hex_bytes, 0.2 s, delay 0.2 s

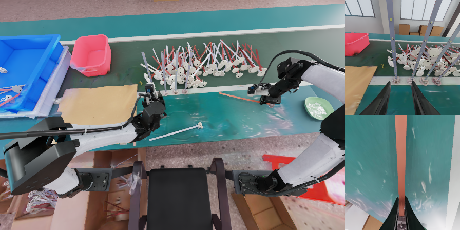R 501 565 305, 5 100 0, 30 -1 95, 10. L -91 482 315, -4 21 98, 100 -5 5, 38. Camera 610, -1 93 37, 100 1 0

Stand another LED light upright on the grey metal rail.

9487787C98148DD789FFF7FE87E7A47018117D6942
